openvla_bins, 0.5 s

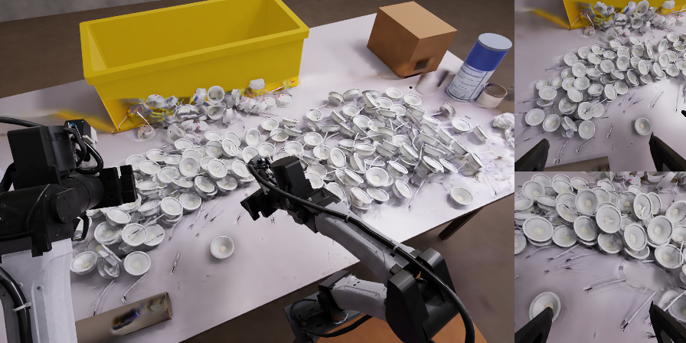R -1 61 836, -53 -3 84, 73 -52 44, 91. L -289 22 579, -12 -11 99, 98 -14 10, 91. Camera 874, 0 -61 -79

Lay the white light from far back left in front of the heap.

173 110 140 121 155 155 255 128 128 128 128 128 128 255
